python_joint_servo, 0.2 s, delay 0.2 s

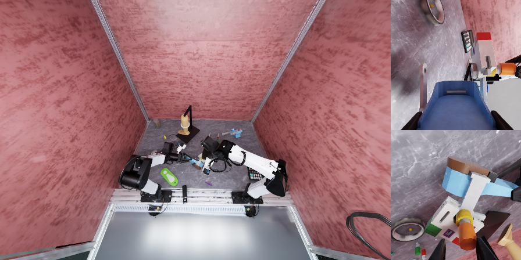R joints 55 87 78 -58 2 -113, 209 -22 181, 26 28 -93, 17 93 33, 31. L joints -13 87 30 2 70 -22, 225 93 108, -1 -96 -28, -27 -27 93, 68. Camera -130 52 873, 64 0 -77, 1 -100 1
right.servo_j([0.961, 1.527, 1.360, -1.014, 0.039, -1.966])
right.gripper.move(0.031)
left.servo_j([-0.225, 1.515, 0.528, 0.034, 1.220, -0.382])
left.gripper.move(0.068)

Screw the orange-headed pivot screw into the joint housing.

right.servo_j([0.968, 1.547, 1.324, -0.946, 0.041, -1.972])
left.servo_j([-0.224, 1.518, 0.532, 0.025, 1.221, -0.373])
left.gripper.move(0.027)
